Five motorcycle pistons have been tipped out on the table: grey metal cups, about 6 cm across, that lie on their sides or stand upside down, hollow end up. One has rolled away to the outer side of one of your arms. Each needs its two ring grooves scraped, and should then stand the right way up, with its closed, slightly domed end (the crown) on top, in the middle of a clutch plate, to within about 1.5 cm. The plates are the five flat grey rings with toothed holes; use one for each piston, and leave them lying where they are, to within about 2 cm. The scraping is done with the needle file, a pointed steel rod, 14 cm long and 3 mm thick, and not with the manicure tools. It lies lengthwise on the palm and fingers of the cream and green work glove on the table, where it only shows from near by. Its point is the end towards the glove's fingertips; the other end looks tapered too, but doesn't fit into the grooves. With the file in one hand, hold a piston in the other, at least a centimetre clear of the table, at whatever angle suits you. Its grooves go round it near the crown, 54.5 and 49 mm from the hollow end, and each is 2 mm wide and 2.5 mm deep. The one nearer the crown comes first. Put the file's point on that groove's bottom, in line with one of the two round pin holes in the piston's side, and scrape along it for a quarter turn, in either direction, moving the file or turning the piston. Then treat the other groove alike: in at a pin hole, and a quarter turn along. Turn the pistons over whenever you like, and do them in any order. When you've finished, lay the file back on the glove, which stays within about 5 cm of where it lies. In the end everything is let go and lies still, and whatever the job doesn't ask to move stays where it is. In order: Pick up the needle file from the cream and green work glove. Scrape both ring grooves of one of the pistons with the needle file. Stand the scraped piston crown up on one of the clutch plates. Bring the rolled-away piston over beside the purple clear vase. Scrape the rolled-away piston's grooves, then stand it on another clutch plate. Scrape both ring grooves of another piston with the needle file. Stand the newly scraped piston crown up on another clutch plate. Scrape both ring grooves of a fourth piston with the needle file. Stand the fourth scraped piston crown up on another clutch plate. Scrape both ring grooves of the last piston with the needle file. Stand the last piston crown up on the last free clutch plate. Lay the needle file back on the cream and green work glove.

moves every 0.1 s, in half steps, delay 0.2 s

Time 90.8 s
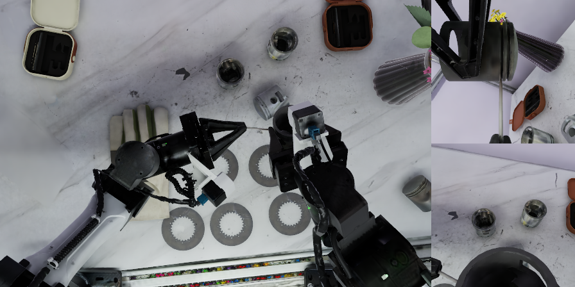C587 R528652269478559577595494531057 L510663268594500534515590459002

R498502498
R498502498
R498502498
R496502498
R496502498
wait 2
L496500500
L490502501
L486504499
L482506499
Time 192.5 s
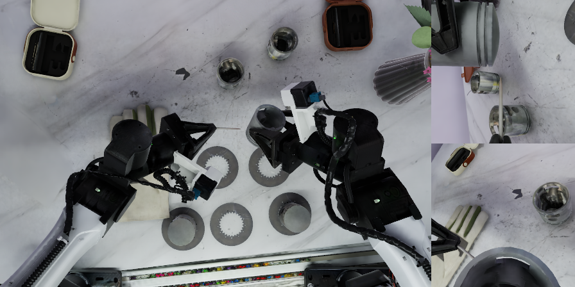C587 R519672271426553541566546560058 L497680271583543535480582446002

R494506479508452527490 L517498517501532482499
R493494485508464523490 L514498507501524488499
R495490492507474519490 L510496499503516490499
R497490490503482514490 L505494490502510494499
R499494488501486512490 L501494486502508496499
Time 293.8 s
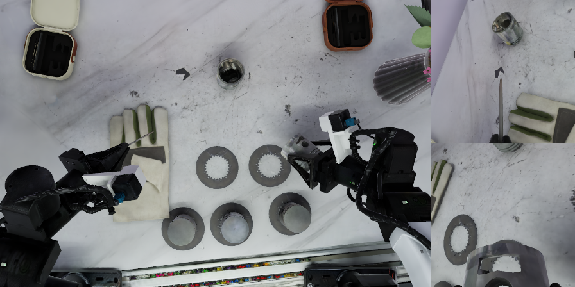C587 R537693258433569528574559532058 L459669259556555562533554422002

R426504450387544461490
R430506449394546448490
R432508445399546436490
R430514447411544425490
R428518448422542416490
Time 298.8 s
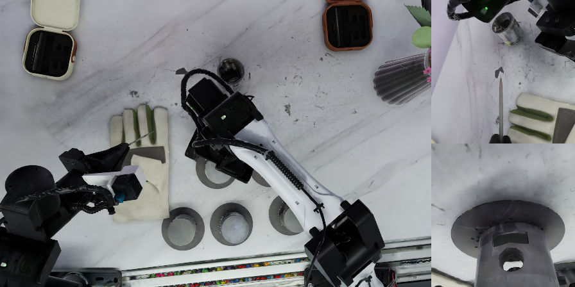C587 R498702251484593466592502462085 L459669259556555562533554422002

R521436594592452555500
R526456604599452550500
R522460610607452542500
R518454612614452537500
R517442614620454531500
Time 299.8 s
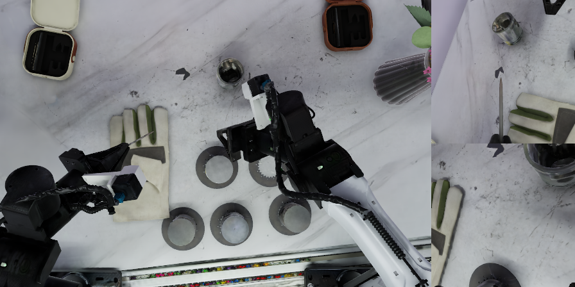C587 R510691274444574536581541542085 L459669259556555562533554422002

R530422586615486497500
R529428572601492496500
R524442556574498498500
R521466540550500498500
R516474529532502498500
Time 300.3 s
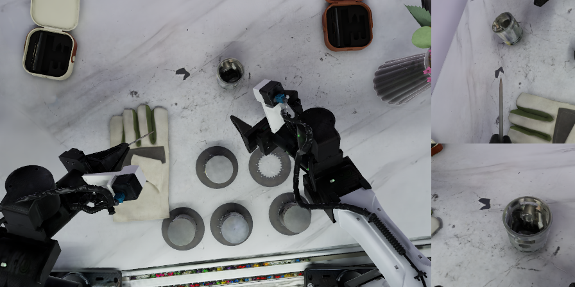C587 R516689284440549563575510565085 L459669259556555562533554422002

R512474521524504500500
R511470519520504502500
R511474515518504501500
R511476513514504501500
R511478513514504501500
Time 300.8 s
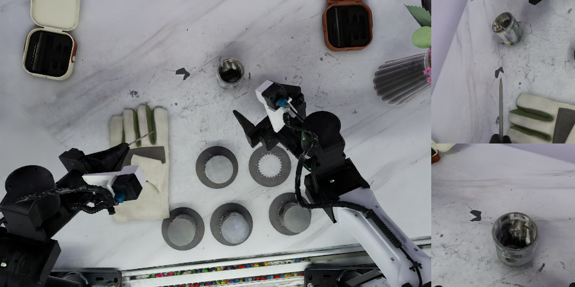C587 R516689286439545566575504566085 L459669259556555562533554422002

R511480513512504501500
R507482509510504501500
R504486506506502500500
R500488502
R500490500
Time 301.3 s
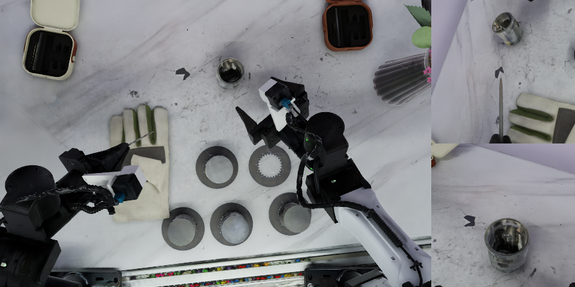C587 R518687287441541569576500565085 L459669259556555562533554422002

R500492500
R498492500
R500494500
hold
hold
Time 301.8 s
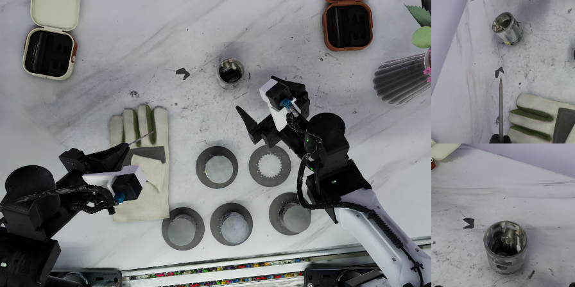C587 R518686287441541569576500565085 L459669259556555562533554422002

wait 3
R489510517502502502500
R479518535506502504500
R464546555506502504500
R453568569
R445578568502502502500
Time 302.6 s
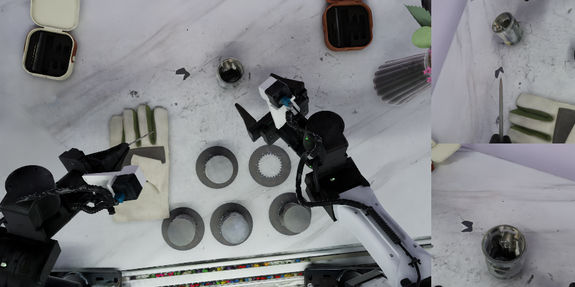C587 R517689291441539570576499565085 L459669259556555562533554422002

R437574561502500502500
R444552548502498504500
R457540535
R473526518
R477520510500500502500
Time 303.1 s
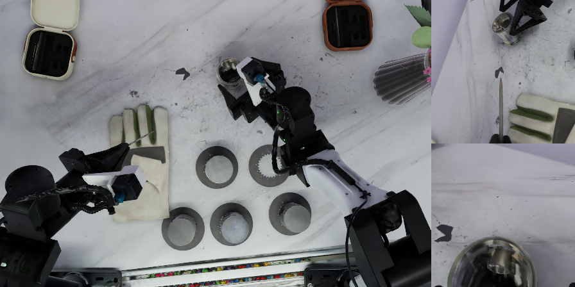C587 R509703303441541570576499565085 L459669259556555562533554422002

R480518502
R482516501
R486520499
R486522497
R486522497
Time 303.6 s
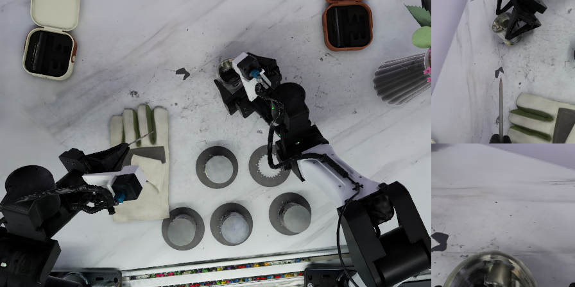C587 R507703304441540571577499564085 L459669259556555562533554422002

R486522497
R488518497
R492508499
R498498502
R500494502
hold
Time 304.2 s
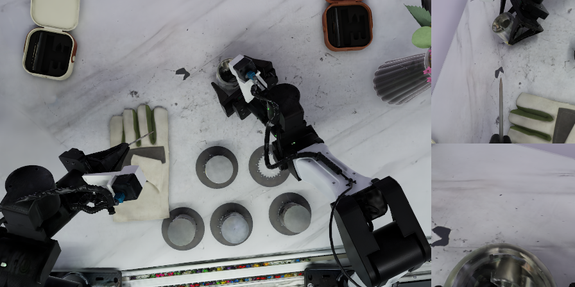C587 R506706304441541570576500565085 L459669259556555562533554422002

hold
hold
hold
R500500500500498500460
R500500500500500500460
R500500500500500500460
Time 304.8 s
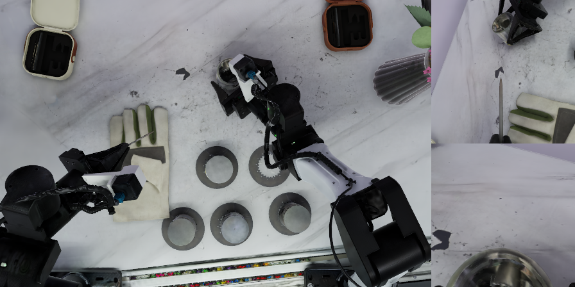C587 R506706304441540570576500564067 L459669259556555562533554422002

R502502500500500500460
R502502500500500500460
R502500500500500500460
R501490490492496497490
R500476480484492495490
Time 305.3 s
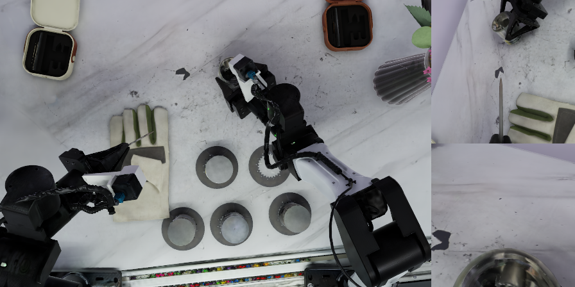C587 R506706304441540570576500564059 L459669259556555562533554422002

R506448444470478500490
R511418411460464505490
R521390383454452519490 L527490510516524501499
R534382370454446529490 L554482522532548500499
R543394363451446534490 L582488534546570501499
R541408355449446538490 L597488539556584498499
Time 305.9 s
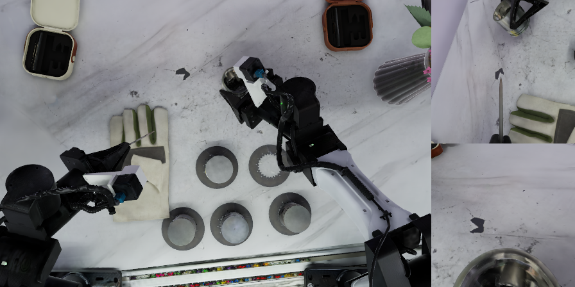C587 R509691293430549551565517574059 L461670261560554560528556422002

R532420370457454537490 L603486542563588495499
R527420388465462535490 L603478546569588491499
R518432419480472529490 L603476548569582487499
R514442445490480523490 L603480548569578485499
R505454462497486516490 L595488537553560486499
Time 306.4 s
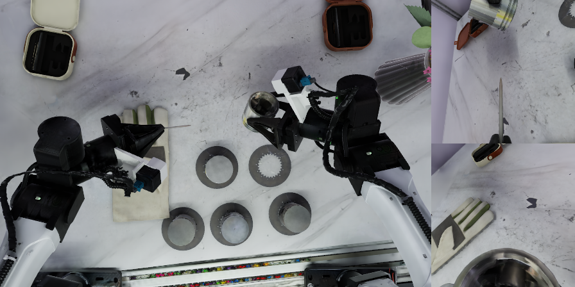C587 R519678276414545526546545576059 L477678271583541537493573432002

R498460470499488512490 L590494529539544489499
R496464474501488510490 L571492509523528492499
R496464478503490510490 L556492502512516495499
R496462480505490510490 L532490498506508496499
R497462482505490510490 L518490501504506496499
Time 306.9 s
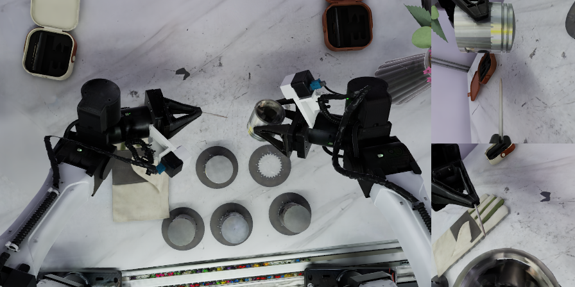C587 R520677274413543522544549576059 L492681277593532521482585451002

R497466484505492510490 L508490505
R499476490504494506490 L506492506
R498488496 L506494504
L506494504
L506496502
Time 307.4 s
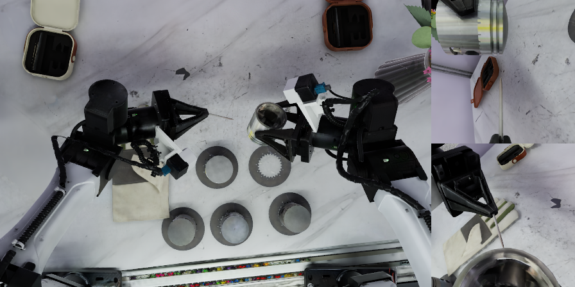C587 R519673271410539520538549578059 L494680277593531520482586453002

L504498498
hold
hold
hold
R500504502
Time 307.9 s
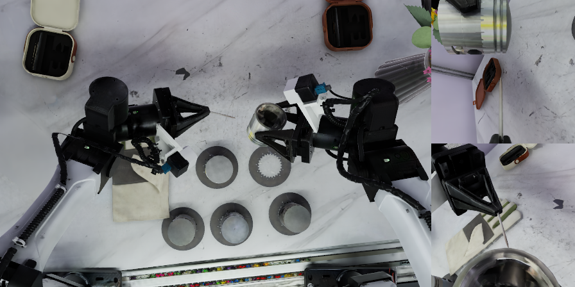C587 R519672271410538519538549579059 L494679277594530519482587453002

R500504502
R500504502
hold
R500504502
hold
R500504502
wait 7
L508502505500498502499
L517504509502496502499
L529508512
L535508517502494502499
L531504516504494500499
L525498514504494500499
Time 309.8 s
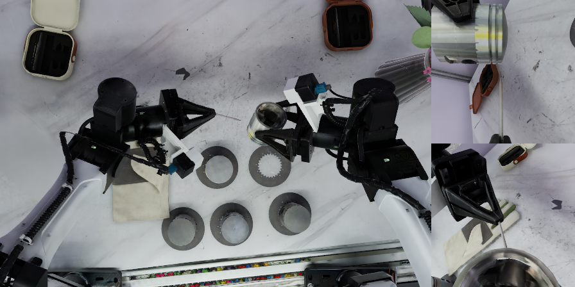C587 R519672272410539520538548579059 L499681276594531517481585452002

L513494509506494498499
L508490507506496498499
L502490506506496498499
L500494506506496500499
L497494508506496500499
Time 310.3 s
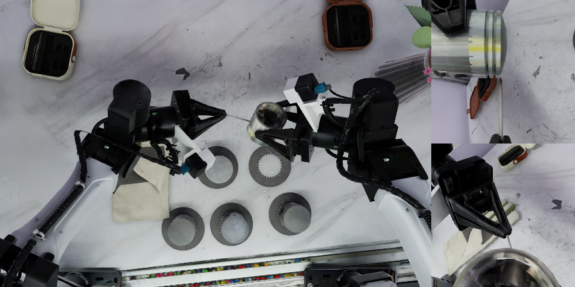C587 R519672272410539520538548579059 L502682276594531517481585451002

L497494508506496500499
L498494506506496500499
L498494506506496500499
L498494506504496500499
L498494504
L500494502
L500494500
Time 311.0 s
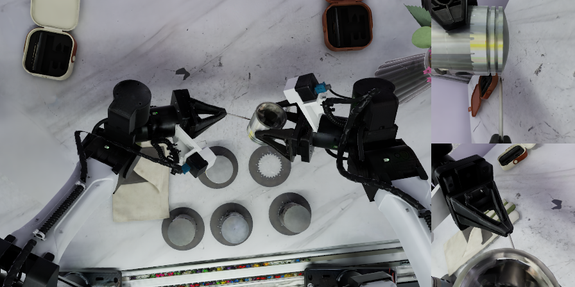C587 R519672272410539520538548579059 L502682277593531519481586452002

L500494498
L500496498
L500496498
L500496498
L500496498
L500496498
L500496498
hold
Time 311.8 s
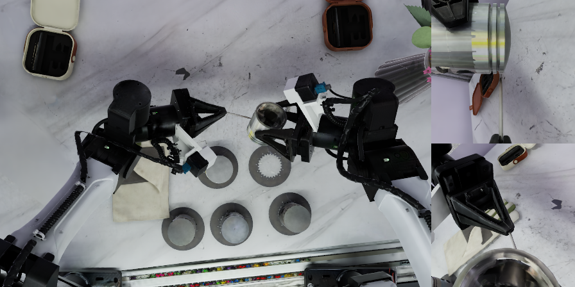C587 R519672272410539520538548579059 L502681277593531520481586453002

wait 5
L500502498500502500499
L500502496
L500500494
L501500492500504498499
L501498490500506498499
L503498490510510499499
L503496492520512502499
L502496494520510502499
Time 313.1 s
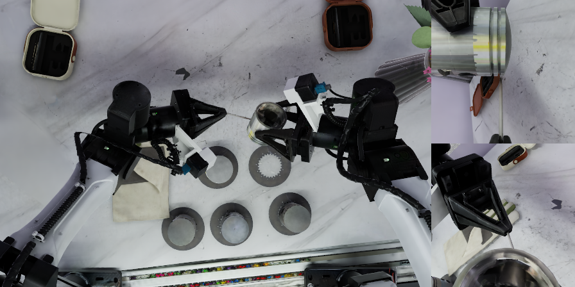C587 R519672272410539520538548579059 L502681277593531519481586453002

L503496492514510501499
L503496492492504495499
L503496492475498492499
L502496494480500494499
L500498496494502498499
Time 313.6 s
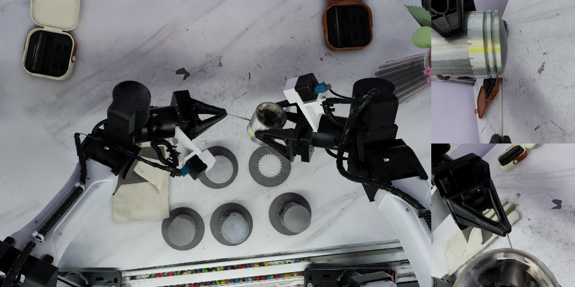C587 R519672272410539520538549579059 L502681277593531519480587455002

L500498496
L500498496
L500498496
L500498496
L502498496
L500498496
L500498496
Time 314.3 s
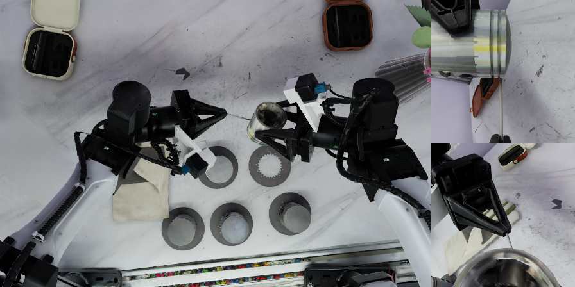C587 R519672272410539520538549579059 L502681277593531519481586453002

L500498496
L500498496
L502498496
L502498496
hold
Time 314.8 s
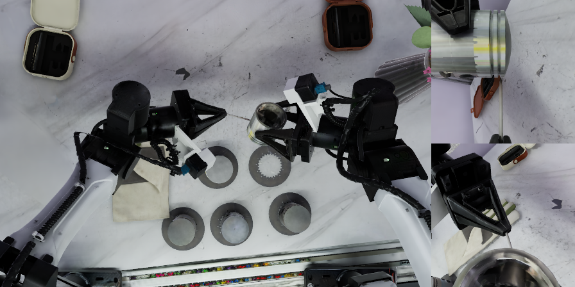C587 R519672272410539520538549579059 L502681276594530518481587454002

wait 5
L502498498486498497499
L502498496472494494499
L502498496474494494499
L502496496482496495499
L504496496498502498499
L502498502512502501499
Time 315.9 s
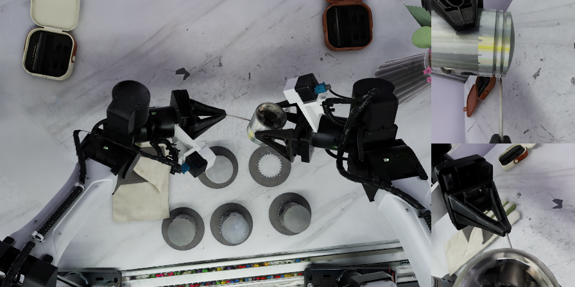C587 R519672271410539520538549578059 L502681275594530516483582445002

L502498502512502501499
L502498504512500501499
L502498504508500501499
L502500504508498501499
L502500504506498500499
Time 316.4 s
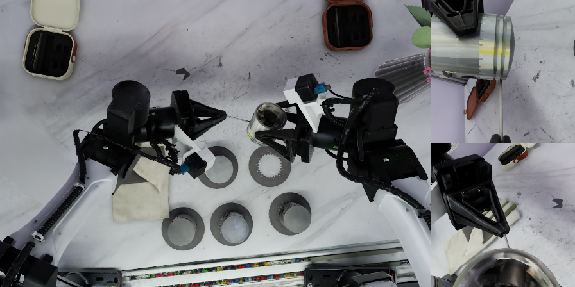C587 R519673271410539519538549578059 L502681275594530516483583447002

L502500504506498500499
L502500504
L502500504
L502500504
hold
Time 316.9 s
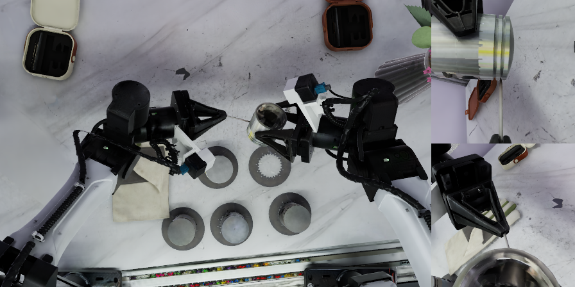C587 R519673271410539519538549578059 L502681276594530517482584449002

hold
hold
hold
hold
hold
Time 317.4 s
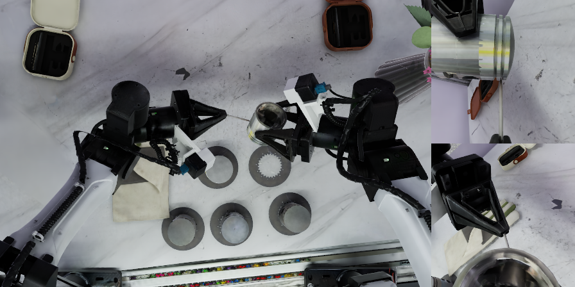C587 R519672272410539520538549579059 L502680276594529517483585450002

R502496500 L498506500504498506499
R502494502502502502490 L494510500507496511499
R502494502500504500490 L494508498505494510499
R502494504500506498490 L492506495501492508499
R504496504500512496490 L491504491497490508499
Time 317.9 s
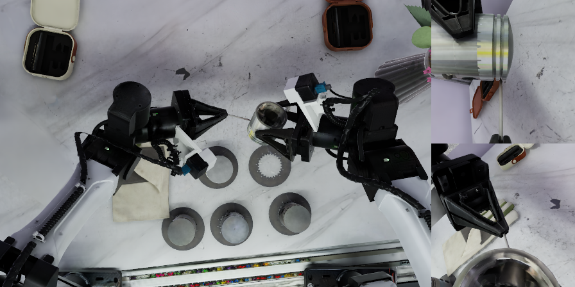C587 R520673272410539521539548578059 L503681276593530519482587453002

R504496506500516494490 L489502491497490508499
R506494506501522490490 L489500487497486510499
R506488506501524488490 L489496487497484510499
R500486504501524488490 L487496487497482512499
R500486504501526488490 L487498489495482512499
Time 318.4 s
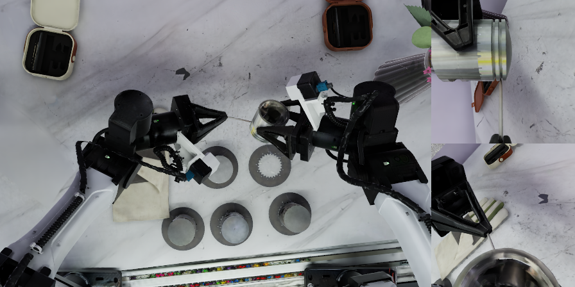C587 R521674273415545528549549572059 L502680274591533525481587455002

R500490502501526490490 L487504489493480512499
R500490500499526490490 L487506489493480512499
R502490502499526490490 L489504487493480512499
R500486502501526490490 L487502491493478512499
R500486500501526490490 L487504491493476512499
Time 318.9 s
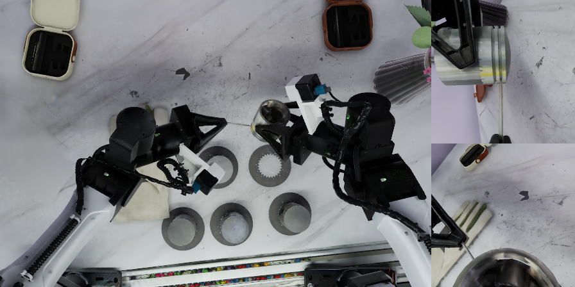C587 R522675274424553539564545563059 L502678271587537533480587456002

R500488496499524492490 L485508493493476512499
R500488496499524492490 L484508495493476514499
R500490496497526492490 L482510497493474514499
R500488494497526492490 L480512498493472514499
R503488492495526492490 L478512500495470514499
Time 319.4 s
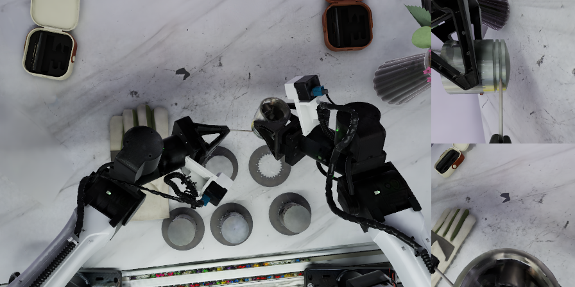C587 R522675275436558549576540552059 L504675267583540540479587456002

R504486494497526492490 L478512504495470514499
R504484496497526490490 L475508506497470514499
R504480498499526490490 L475506508497468514499
R504478500499528490490 L475502508499468512499
R506474500501528490490 L475500508499468512499
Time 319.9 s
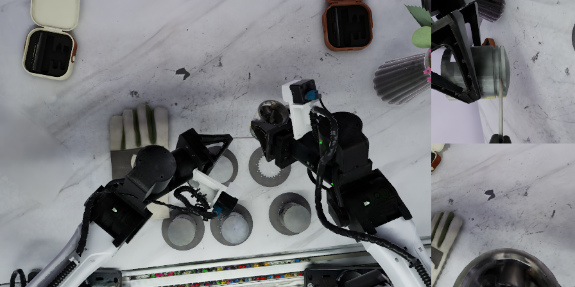C587 R522676274448565555585535539059 L504676264576544547478586455002

R506474500501528490490 L475500508499468512499
R508476501501528490490 L475500508499468512499
R508476503501528492490 L477498508501468512499
R506476504501526492490 L477498510501470510499
R504476504500524494490 L477498512499472510499
